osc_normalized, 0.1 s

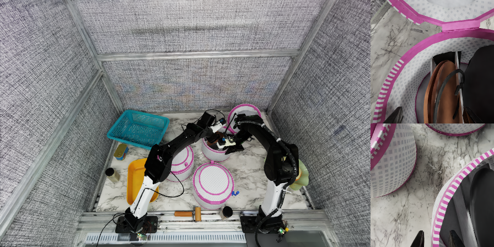R 342 -166 124, -16 50 -85, 96 28 -1, 23. L 461 -117 134, 43 -56 -71, -87 -48 -15, 61. Camera -104 47 903, 64 2 -77, 0 -100 -2

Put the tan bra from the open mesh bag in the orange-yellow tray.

[-0.005, 0.004, -0.001, 0.011, -0.002, 0.013, 0.52, 0.002, -0.001, 0.006, -0.003, -0.005, 0.000, -0.37]
